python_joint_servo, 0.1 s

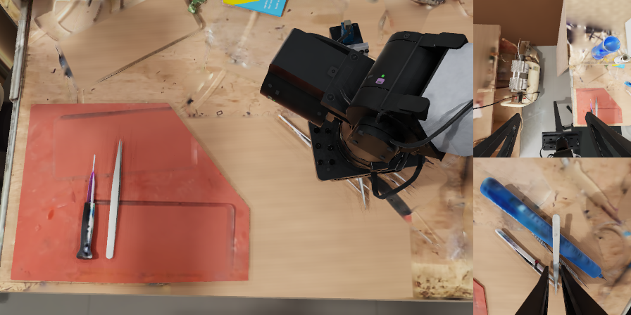R joints 60 116 81 -49 8 50, 220 -70 22, 17 2 -99, 15 -99 1, 20. L joints 12 76 97 -83 6 11, 273 442 306, 48 0 -88, -1 -100 0, 95. Camera 0 8 702, 30 7 -95, 2 -100 -7
right.servo_j([1.040, 2.030, 1.412, -0.849, 0.140, 0.876])
right.gripper.move(0.020)
left.servo_j([0.216, 1.324, 1.688, -1.450, 0.108, 0.200])
left.gripper.move(0.095)

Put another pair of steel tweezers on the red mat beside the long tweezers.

right.gripper.move(0.016)
